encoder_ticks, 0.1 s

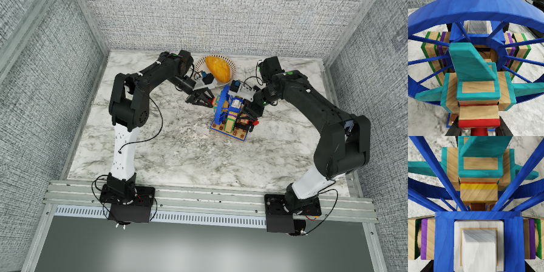R joints 20 94 75 -52 -25 -48, 317 -109 156, 14 49 -86, 96 -28 0, 66. L joints -21 127 104 -65 62 83, 353 11 142, -29 -83 -48, -95 30 6, 31. Camera -173 11 865, 46 3 -89, 6 -100 0
2278,3113,2907,1459,1767,1499,66,1814,3488,3232,1313,2748,2995,31

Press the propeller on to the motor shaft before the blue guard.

2278,3113,2907,1459,1767,1499,66,1822,3503,3270,1260,2736,3024,0
